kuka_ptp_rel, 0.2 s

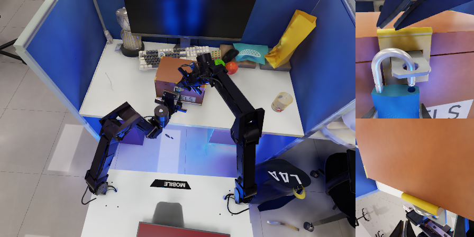R joints 23 123 114 -45 -36 52, 465 -4 175, 21 72 -67, -22 -63 -75, 0. L joints -40 128 57 67 -21 0, 465 5 92, 94 -32 -8, -32 -95 2, 37. Camera -118 -21 908, 48 1 -88, 6 -100 2

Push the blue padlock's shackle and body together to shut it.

R: PTP_REL {A1 0.11, A2 -0.30, A3 -1.75, A4 2.14, A5 -0.18, A6 0.80}
L: PTP_REL {A1 -0.03, A2 -0.14, A3 0.05, A4 -0.19, A5 -0.04, A6 -0.01}
L: GRIP(26.6)
